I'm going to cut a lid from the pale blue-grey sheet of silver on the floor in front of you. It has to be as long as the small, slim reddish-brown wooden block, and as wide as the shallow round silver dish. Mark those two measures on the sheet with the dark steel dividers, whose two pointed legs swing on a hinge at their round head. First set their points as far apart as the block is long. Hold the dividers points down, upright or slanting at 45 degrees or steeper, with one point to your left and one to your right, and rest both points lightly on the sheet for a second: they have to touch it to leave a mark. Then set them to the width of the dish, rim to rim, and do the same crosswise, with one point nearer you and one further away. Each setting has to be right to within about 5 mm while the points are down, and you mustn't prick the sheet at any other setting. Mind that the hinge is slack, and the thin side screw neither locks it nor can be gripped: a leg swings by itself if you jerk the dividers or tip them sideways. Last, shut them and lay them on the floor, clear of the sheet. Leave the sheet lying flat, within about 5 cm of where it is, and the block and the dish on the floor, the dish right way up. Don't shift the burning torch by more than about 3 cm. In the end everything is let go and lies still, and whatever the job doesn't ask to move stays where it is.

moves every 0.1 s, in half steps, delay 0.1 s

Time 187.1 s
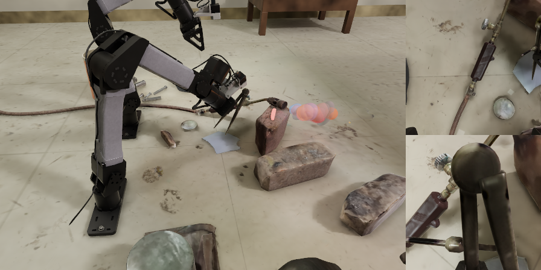C534 R521623476541564565565530430010 L498577508548587504505502400092

R441472529520436521491
R445476529517440520491
R444492522514448522491
R441502517512452523491
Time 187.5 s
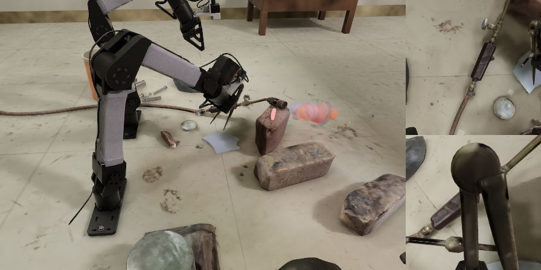C534 R518619479524561576576537447010 L498577508548587504505502400092

R442502514512452523491
R450496512511458521491
R455492510512462519491
R454490506512466519491
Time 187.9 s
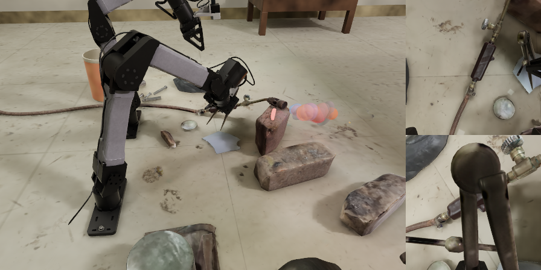C534 R515621481508560580581543459010 L498577508548587504505502400092

R457490504509474522491
R462492502508484525491
R466492500507492526491
R468492499507496526491
